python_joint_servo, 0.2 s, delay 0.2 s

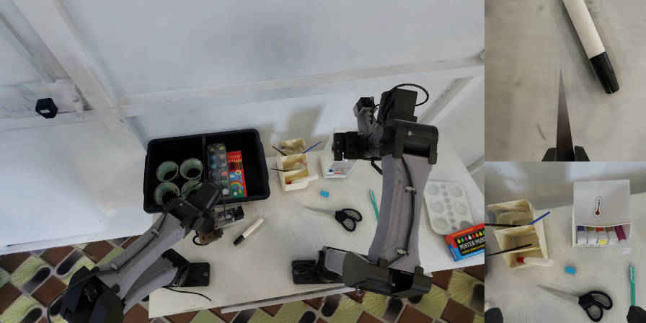R joints -14 75 98 -84 -7 -11, 271 -274 311, 48 1 -88, -2 -100 -2, 92. L joints -35 57 34 -53 13 38, 127 101 66, 5 -30 -95, -96 -27 3, 14. Camera -89 15 900, 49 0 -87, -2 -100 -2
right.servo_j([-0.249, 1.316, 1.706, -1.466, -0.115, -0.186])
right.gripper.move(0.092)
left.servo_j([-0.618, 0.993, 0.587, -0.931, 0.229, 0.658])
left.gripper.move(0.014)

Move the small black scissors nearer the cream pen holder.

left.servo_j([-1.014, 1.130, 0.718, -0.853, 0.066, 0.206])
left.gripper.move(0.000)
